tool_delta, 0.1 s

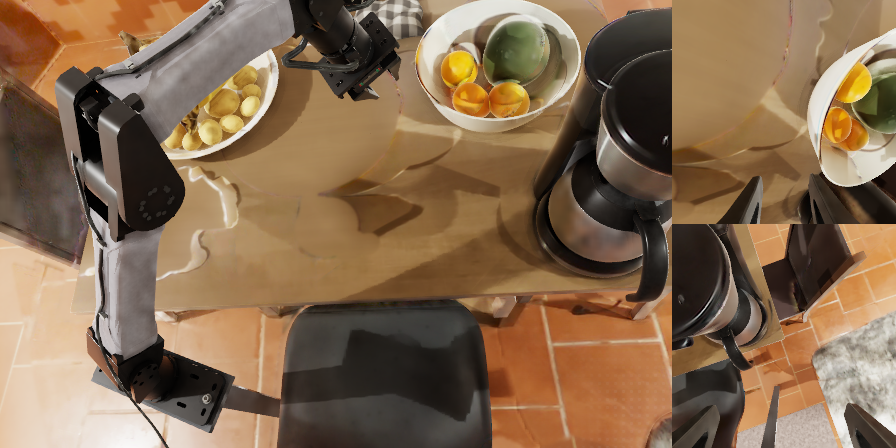R 342 365 128, 16 87 46, 95 -1 -32, 92. L -25 542 479, 34 92 21, 82 -40 41, 35. Camera 689, -15 89 42, 99 17 0

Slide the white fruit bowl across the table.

L494524510495498496499
